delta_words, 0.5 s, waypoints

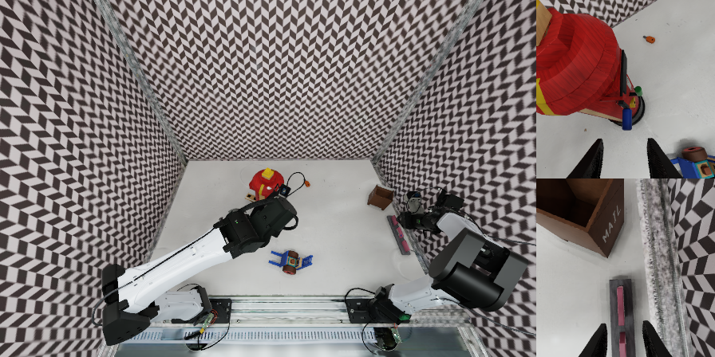R 573 727 358, 4 87 50, 100 -2 -4, 33. L 9 542 302, 19 67 72, 86 24 -44, 39. Camera 797, -1 78 63, 100 1 0

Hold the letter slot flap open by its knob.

R left 4 down 1 near 2 ccw 1 tipleft 1 close 1 L left 2 down 14 away 1 tipnear 2 tipleft 2 close 1
